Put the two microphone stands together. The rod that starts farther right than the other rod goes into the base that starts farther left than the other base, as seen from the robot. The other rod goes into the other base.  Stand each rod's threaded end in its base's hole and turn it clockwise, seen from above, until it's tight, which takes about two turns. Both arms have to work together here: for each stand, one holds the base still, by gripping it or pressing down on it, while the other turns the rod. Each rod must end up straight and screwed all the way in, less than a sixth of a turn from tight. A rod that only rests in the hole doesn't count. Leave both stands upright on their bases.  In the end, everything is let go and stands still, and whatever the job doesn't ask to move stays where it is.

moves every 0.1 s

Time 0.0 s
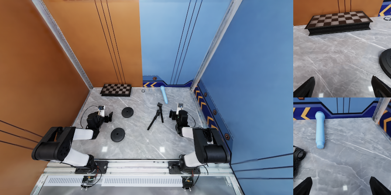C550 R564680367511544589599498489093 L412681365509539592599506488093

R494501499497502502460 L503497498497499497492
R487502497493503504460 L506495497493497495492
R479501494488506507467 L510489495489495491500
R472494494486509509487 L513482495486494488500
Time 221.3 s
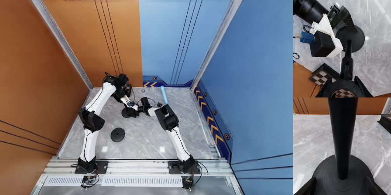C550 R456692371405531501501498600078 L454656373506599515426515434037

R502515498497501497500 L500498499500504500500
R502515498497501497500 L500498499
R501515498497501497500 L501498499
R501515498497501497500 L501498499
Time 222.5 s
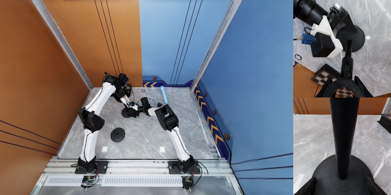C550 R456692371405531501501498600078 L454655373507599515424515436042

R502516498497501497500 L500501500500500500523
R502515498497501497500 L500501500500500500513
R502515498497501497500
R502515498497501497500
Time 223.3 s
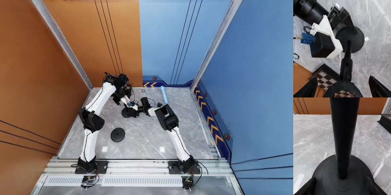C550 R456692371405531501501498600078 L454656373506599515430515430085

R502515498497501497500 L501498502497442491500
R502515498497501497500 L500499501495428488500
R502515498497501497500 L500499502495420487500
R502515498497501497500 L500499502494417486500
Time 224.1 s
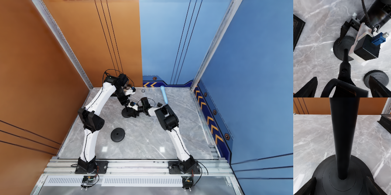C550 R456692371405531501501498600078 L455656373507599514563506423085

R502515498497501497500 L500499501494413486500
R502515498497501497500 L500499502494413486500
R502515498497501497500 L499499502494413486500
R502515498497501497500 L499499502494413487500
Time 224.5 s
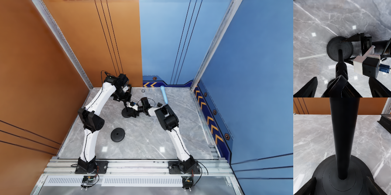C550 R456692371405531501501498600078 L455656373508599514600493493085

R502515498497501497500 L499499503494413487500
R501515498497501497500 L499499503495429490472
R502516498497501497500 L498499504497446493472
R502515498497501497500 L498500504499466496469
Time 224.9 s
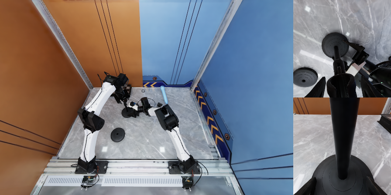C550 R456692371405531501501498600078 L455655373509599514582485555054

R501515498497501497500 L498502503499480499484
R502515498497501497500 L498502503500489501491
R502516498497501497500 L498502504501494501500
R502515498497501497500 L497502504501496502500
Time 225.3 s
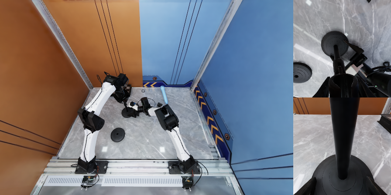C550 R456692371405531501501498600078 L455655373509599514575484564042

R502515498497501497500 L497502504501497502500
R501515498497501497500 L498502503501504502500
R501516498497501497500 L498502504502511503500
R502516498497501497500 L498502503502516504493
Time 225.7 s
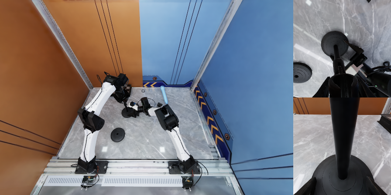C550 R456692371405531501501498600078 L455655373509599514577484562041

R502515498497501497500 L499502503503520505493
R502515498497501497500 L499502503504533507500
R502516498497501497500 L498502503504545509500
R502515498497501497500 L497502503505555511500
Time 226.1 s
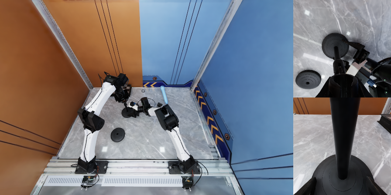C550 R456692371405531501501498600079 L455655373509599514592486538036

R502515498497501497500 L498502503506560512500
R501515498497501497500 L498502502504545509500
R501515498497501497500 L497503503503529507500
R502515498497501497500 L497503503502516505500
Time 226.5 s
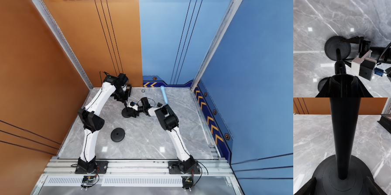C550 R456692371405531501501498600079 L455655373509599514600491500036

R502515498497501497500 L498503502501510504500
R502515498497501497500 L498503502501506503500
R502516498497501497500 L497503503501505503500
R502515498497501497500 L497503503500503502500
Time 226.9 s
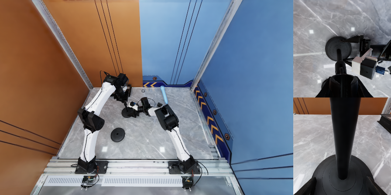C550 R456692371405531501501498600079 L455655373509599515599492493036

R502515498497501497500 L498503502
R502515498497501497500 L499503502
R502516498497501497500 L500503501
R502516498497501497500 L500502501
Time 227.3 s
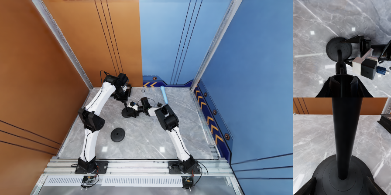C550 R456692371405531501501498600079 L455655374508599515599493491036

R501515498497501497500 L500502500
R502515498497501497500 L500503500
R502515498497501497500 L500502500
R502516498497501497500 L500503499
R502515498497501497500 L500502499
R502515498497501497500 L500502499
R502515498497501497500 L500502499
R502515498497501497500 L500502499501514503500
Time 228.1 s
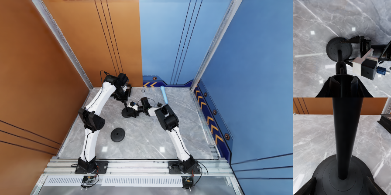C550 R456692371405531501501498600079 L455655374508599515599493491036

R502515498497501497500 L500502499502529505500
R502516498497501497500 L500502500503542507500
R501515498497501497500 L501498501505549507500
R501515498497501497500 L502496502506553507500
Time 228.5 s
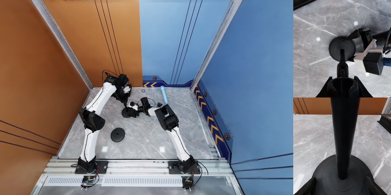C550 R456692371405531501501498600079 L454656373506599513590500457036

R502515498497501497500 L502496502506554507500
R502515498497501497500 L502494502505540505500
R501515498497500497500 L502494501504527502500
R501515497497500497500 L503494501503516500500
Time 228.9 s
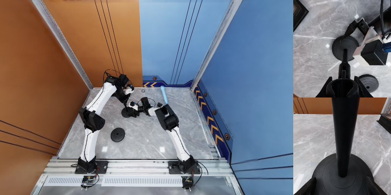C550 R456692372405532502501498600079 L454657374505599514571506430036

R500514497497500498500 L503494500502510499500
R500515496497500498500 L504493500502508498500
R500514496497500498500 L504493500502506498500
R500514496497500498500 L504494500501505498500
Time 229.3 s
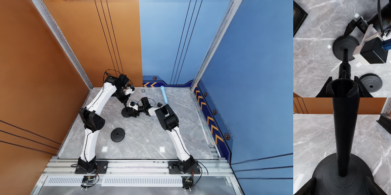C550 R456692372405532502501498600079 L454657374505599514567507426036

R500514496497500498500 L503494499501503498500
R500514496497500498500 L503494499501502498500
R499514496497500498500 L503494499
R499514496497500498500 L503494499
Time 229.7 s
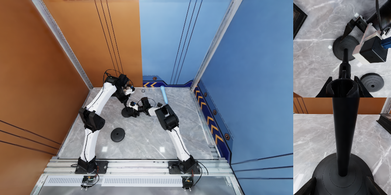C550 R456692372405532502501498600079 L454657374505599514565507424036

R499514496497500498500 L503494499
R499515496497500498500 L502494500
R499514496497500498500 L501495501501505498500
R499514496497500498500 L501496503502510500500
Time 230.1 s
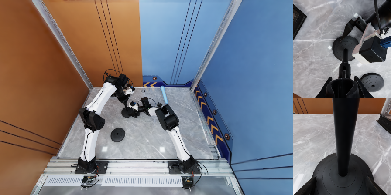C550 R456692372405532502502498600079 L454657374505599513564507424036

R499514495497500498500 L501496502503523502500
R499514495497500498500 L501497502504534505500
R499514495497500498500 L500497501503529504500
R498515494497499498500 L500498500502519503500
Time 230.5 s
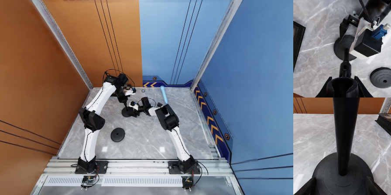C550 R457692373405532503502498600079 L454656375507599514542510410036

R498514493497499498500 L500498500501510502500
R497514492497499498500 L500499499501505501500
R496514492497499498500 L500499499500503501500
R496514492497499498500
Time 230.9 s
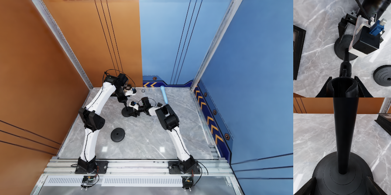C550 R457692373405532503503497600079 L454656375507599514537511408036

R496514492497499498500
R496514492497499498500
R496514492497499498500
R496514492497499498500
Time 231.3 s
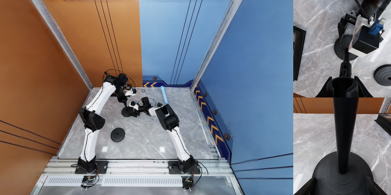C550 R457692373405532503503497600079 L454656375507599514536511407036

R496514492497499498500
R496514492497499498500
R496514492497499498500
R497511494497499499500 L501498500501500500540
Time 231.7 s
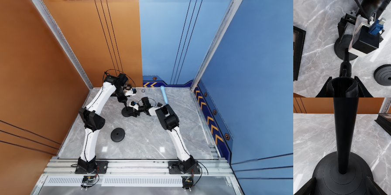C550 R457692373405532503503497600079 L454656375507599514536511407045

R498507496498499499500 L500498501501499500540
R498502498499499500500 L499496502502499500532
R498497501500500500500 L496493503503498499510
R499492500 L495487504505498498505
